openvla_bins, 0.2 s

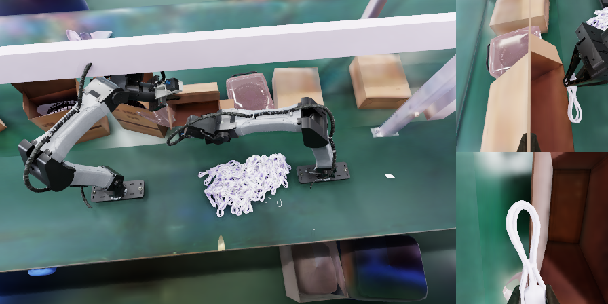R -72 -104 1005, -23 -28 93, -14 -94 -32, 19. L -170 -183 907, 74 -1 68, 10 99 -9, 2. Camera 1048, -1 -39 -92

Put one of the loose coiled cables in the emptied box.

127 126 134 128 128 128 0 128 128 128 128 128 128 0
